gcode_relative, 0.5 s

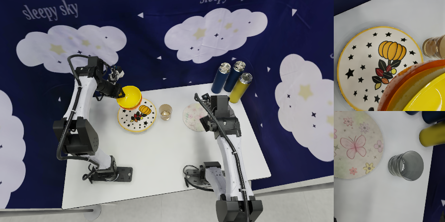R 234 -258 207, 55 -21 -81, 32 -84 44, 91. L 343 194 198, 25 -39 -88, -33 -89 31, 15. Camera -135 -46 937, 47 2 -88, 4 -100 0

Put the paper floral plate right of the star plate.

T1 G91 G1 X8.7 Y-26.5 Z31.0 A10.9 B3.2 C-7.0 S91.7
T2 G91 G1 X-0.2 Y0.0 Z-0.1 A0.0 B0.0 C0.0 S11.4
